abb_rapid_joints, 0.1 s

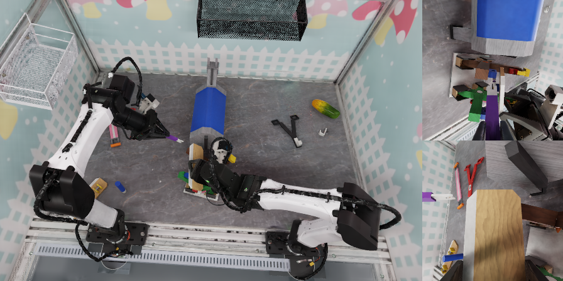R joints 69 79 47 -5 22 71, 197 39 163, 61 56 -56, 4 -73 -69, 56. L joints -7 86 82 -75 44 -15, 271 152 230, 4 -70 -71, 4 -71 70, 12. Camera -145 -12 944, 49 2 -87, 6 -100 1
T_ROB_R: MoveAbsJ [69.4,78.5,47.3,-5.3,22.1,71.2], vmax, fine, tool0;
T_ROB_R: g_MoveTo 55.8;
T_ROB_L: MoveAbsJ [-7.4,85.9,81.7,-74.8,43.6,-14.7], vmax, fine, tool0;
T_ROB_L: g_MoveTo 12.2;

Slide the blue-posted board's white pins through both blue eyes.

T_ROB_R: MoveAbsJ [68.7,80.0,47.6,-4.3,22.1,70.6], vmax, fine, tool0;
T_ROB_R: g_MoveTo 15.0;
T_ROB_L: g_MoveTo 0.0;
